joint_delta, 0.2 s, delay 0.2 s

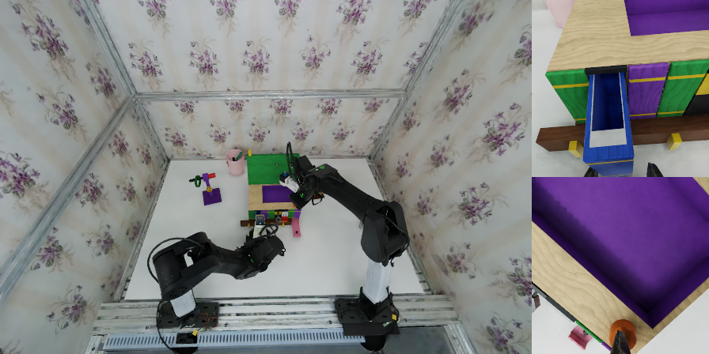R joints 27 112 95 -58 -5 -16, 372 -90 129, 20 20 -96, 70 -72 0, 0. L joints -60 101 35 22 -52 -36, 288 61 66, 91 -1 -43, -2 -100 -2, 34. Camera -118 48 884, 64 -2 -77, -2 -100 0

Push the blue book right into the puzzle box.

R497522493503498497500 L487475482483478482499
